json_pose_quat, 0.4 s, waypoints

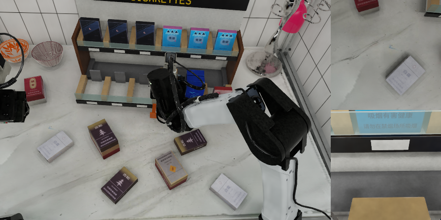R 469 -65 122, 94 -9 -33, -9 -100 0, 49. L 270 327 219, 49 0 -87, 0 -100 0, 75. Camera -120 3 742, 59 -7 -80, -5 -100 5
{"right": {"position": [0.469, -0.065, 0.122], "rotation": [0.028, 0.813, -0.036, 0.580], "gripper": 0.049}, "left": {"position": [0.270, 0.327, 0.219], "rotation": [0.001, -0.967, 0.002, -0.255], "gripper": 0.075}}

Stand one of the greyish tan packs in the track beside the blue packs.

{"right": {"rotation": [0.027, 0.813, -0.037, 0.580], "gripper": 0.068}, "left": {"position": [0.268, 0.324, 0.218], "rotation": [-0.003, -0.968, 0.014, -0.251], "gripper": 0.084}}
